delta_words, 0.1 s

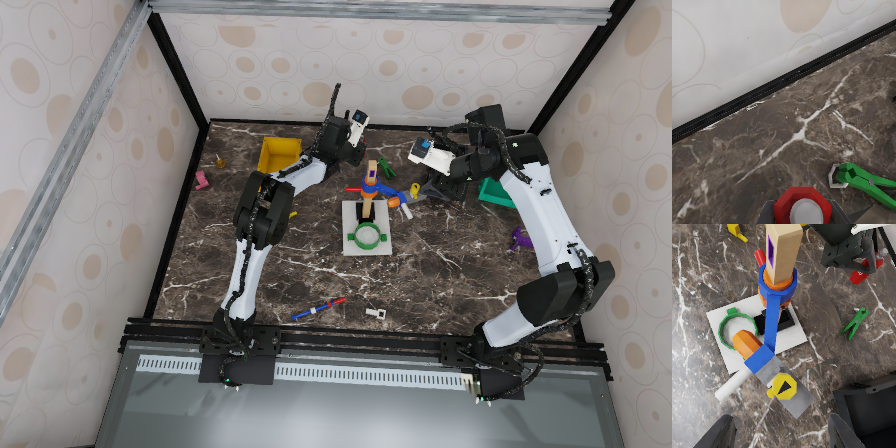R 209 701 481, -51 81 30, 37 -10 92, 53. L 71 862 728, 52 52 68, 80 -1 -60, 26. Camera 978, 0 89 47, 100 0 0

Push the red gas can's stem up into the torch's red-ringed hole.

R left 20 up 29 near 19 tipaway 8 ccw 5 tipleft 4 open 1 L right 9 up 20 away 14 tipnear 1 cw 4 tipleft 2 close 26
